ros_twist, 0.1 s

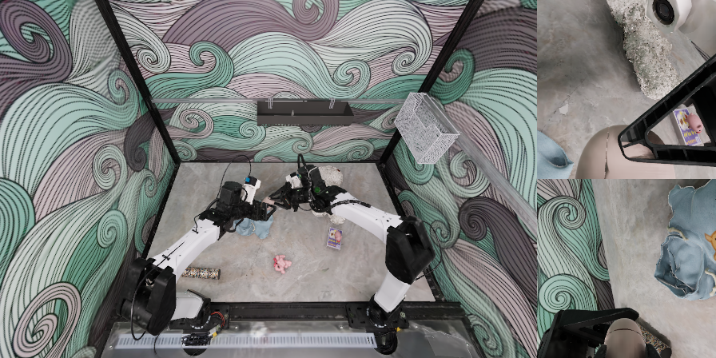R 355 53 200, 24 82 -51, -14 -49 -86, 24. L 330 78 191, 49 -71 -50, -52 -70 48, 78. Camera -120 74 881, 64 -1 -76, -1 -100 0

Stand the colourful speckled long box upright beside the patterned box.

right_twist: {linear: {x: 0.049, y: -0.044, z: 0.015}, angular: {x: 0.00, y: 0.00, z: 0.00}}
right_gripper: {position: 0.018}
left_twist: {linear: {x: -0.073, y: 0.106, z: 0.063}, angular: {x: -0.01, y: 0.05, z: 0.08}}
left_gripper: {position: 0.078}
